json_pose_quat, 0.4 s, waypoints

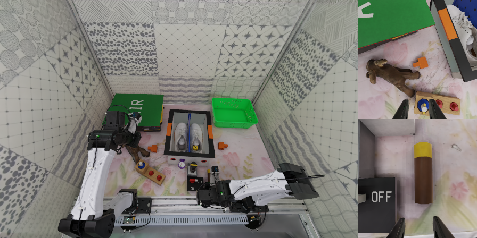R 75 -113 53, 46 -1 -89, -8 -100 -2, 35. L 248 269 280, 54 -21 -82, -36 -93 0, 26. Camera -132 80 886, 63 -2 -77, -1 -100 2
{"right": {"position": [0.075, -0.113, 0.053], "rotation": [0.003, -0.971, 0.040, -0.236], "gripper": 0.035}, "left": {"position": [0.248, 0.269, 0.280], "rotation": [0.055, 0.937, -0.174, 0.298], "gripper": 0.026}}

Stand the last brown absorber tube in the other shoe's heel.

{"right": {"position": [0.082, -0.120, 0.057], "rotation": [-0.009, -0.965, 0.037, -0.258]}, "left": {"rotation": [0.056, 0.936, -0.175, 0.299]}}
